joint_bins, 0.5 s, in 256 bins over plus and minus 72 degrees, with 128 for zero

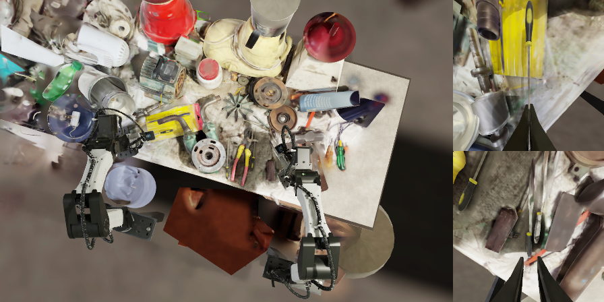R joints 18 103 64 -41 -4 -29, 330 -194 40, 15 11 -98, 73 -69 3, 21. L joints 19 86 43 -31 15 77, 284 363 39, 33 -16 -93, -83 -52 -20, 1. Camera 153 -19 1449, 13 4 -99, 29 -96 0

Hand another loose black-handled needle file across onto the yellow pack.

128 133 130 128 128 128 56 115 131 128 134 123 114 0
